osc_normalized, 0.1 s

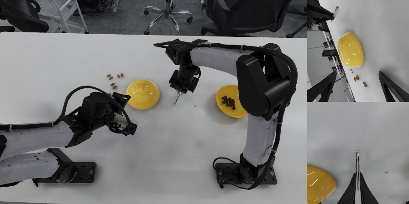R 323 -106 34, 1 2 -100, -43 -90 -2, 7. L 242 125 52, 62 -47 -63, -50 39 -77, 91. Camera -81 2 715, 46 1 -89, 1 -100 -1

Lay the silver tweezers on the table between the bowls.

[0.001, 0.002, 0.004, 0.006, -0.001, 0.000, 0.96, 0.000, 0.000, 0.000, 0.000, 0.000, 0.000, -0.99]
